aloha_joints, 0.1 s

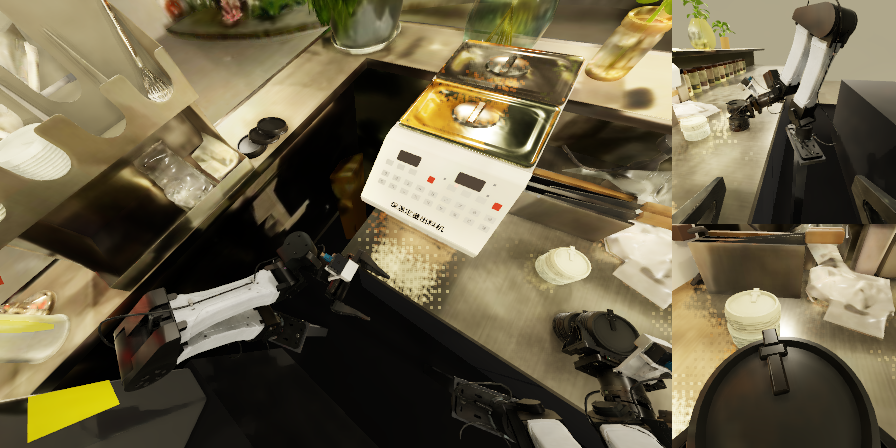R joints -64 72 9 26 -51 -29, 228 -476 85, 92 -11 -37, -12 -99 -1, 90. L joints -33 68 24 44 69 -1, 143 28 243, -21 -98 -1, -98 21 2, 94. Camera 68 12 728, 39 27 -88, 31 -94 -15
[-0.583, 1.190, 0.411, 0.770, 1.199, -0.015, 0.99, -1.118, 1.249, 0.160, 0.455, -0.892, -0.514, 0.95]

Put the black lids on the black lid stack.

[-0.583, 1.190, 0.411, 0.770, 1.199, -0.015, 1.00, -1.120, 1.345, 0.135, 0.571, -0.899, -0.521, 0.90]
